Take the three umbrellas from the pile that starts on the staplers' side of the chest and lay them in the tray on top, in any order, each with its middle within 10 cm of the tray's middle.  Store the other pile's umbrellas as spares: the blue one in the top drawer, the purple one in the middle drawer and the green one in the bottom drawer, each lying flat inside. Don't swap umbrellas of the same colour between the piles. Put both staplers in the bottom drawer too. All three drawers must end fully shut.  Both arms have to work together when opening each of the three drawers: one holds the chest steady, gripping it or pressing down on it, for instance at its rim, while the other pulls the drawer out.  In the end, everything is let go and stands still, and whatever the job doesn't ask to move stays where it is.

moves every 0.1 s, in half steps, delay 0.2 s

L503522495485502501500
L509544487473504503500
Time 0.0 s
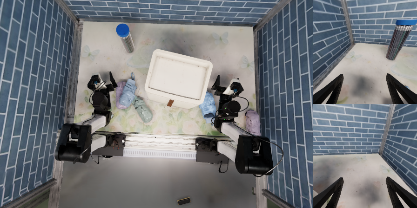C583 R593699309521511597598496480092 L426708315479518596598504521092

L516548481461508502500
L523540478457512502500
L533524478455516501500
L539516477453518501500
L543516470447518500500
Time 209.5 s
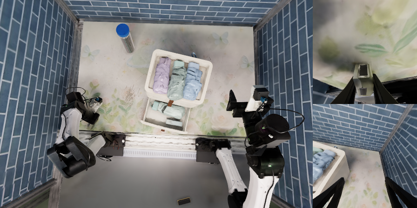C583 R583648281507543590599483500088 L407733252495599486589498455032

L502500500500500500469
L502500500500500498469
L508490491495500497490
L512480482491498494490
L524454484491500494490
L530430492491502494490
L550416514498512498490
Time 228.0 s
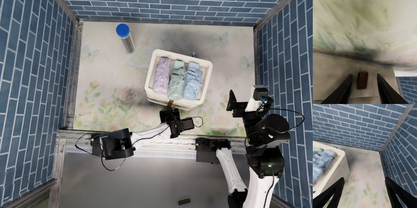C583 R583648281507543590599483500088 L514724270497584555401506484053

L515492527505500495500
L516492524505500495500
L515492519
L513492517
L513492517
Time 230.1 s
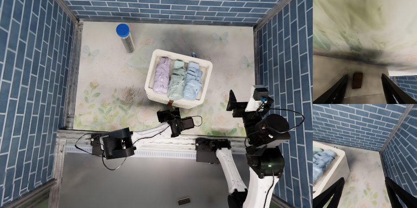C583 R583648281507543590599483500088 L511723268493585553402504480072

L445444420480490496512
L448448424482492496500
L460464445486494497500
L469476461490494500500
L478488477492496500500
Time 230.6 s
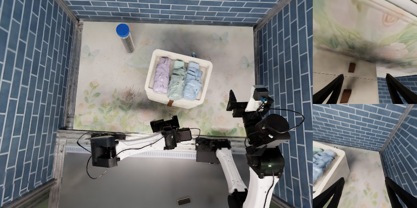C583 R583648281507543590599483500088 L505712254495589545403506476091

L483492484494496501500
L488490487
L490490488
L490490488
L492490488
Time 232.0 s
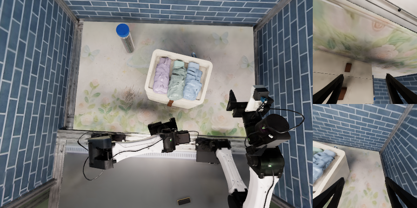C583 R583648281507543590599483500088 L503712252492590543404504474091

L495490493
L495490493
L495490493
L495492493
L497496495
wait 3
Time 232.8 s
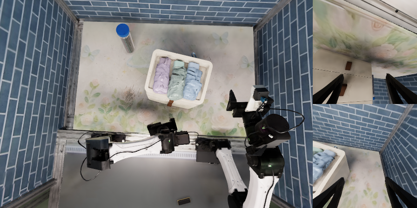C583 R583648281507543590599483500088 L502710251494590543404506474091

hold
hold
hold
hold
hold
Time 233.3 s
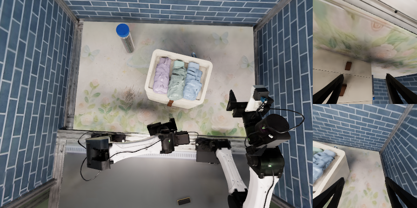C583 R583648281507543590599483500088 L502710251494590543404505474091

hold
hold
hold
hold
hold
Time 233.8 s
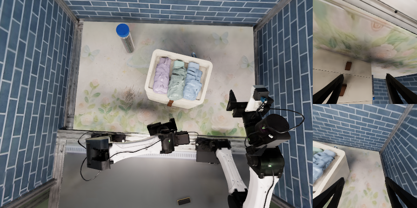C583 R583648281507543590599483500088 L502710251494590543404505474091

hold
hold
hold
hold
hold
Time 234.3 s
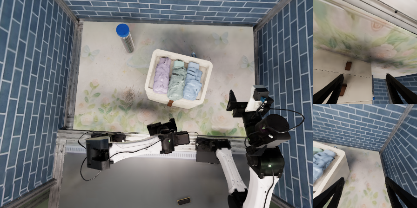C583 R583648281507543590599483500088 L502710251494590543404505474091

done
